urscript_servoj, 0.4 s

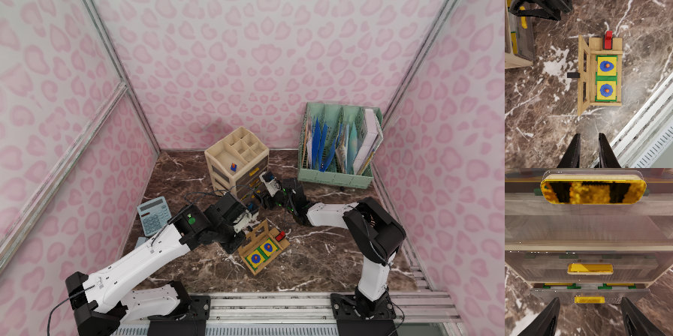R joints 37 109 55 31 -10 -5, 401 23 122, 63 67 -38, 73 -69 0, 65. L joints -50 66 67 -66 0 0, 165 106 212, 26 -32 -91, -77 -64 1, 20. Camera -117 55 887, 64 1 -77, 0 -100 -1
servoj([0.6385, 1.8978, 0.9580, 0.5397, -0.1672, -0.0792]) # right
rq_move(81) # right
servoj([-0.8698, 1.1557, 1.1736, -1.1560, 0.0028, -0.0029]) # left
rq_move(203) # left

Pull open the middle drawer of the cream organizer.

servoj([0.6375, 1.8826, 0.9693, 0.5515, -0.1702, -0.0746]) # right
rq_move(80) # right
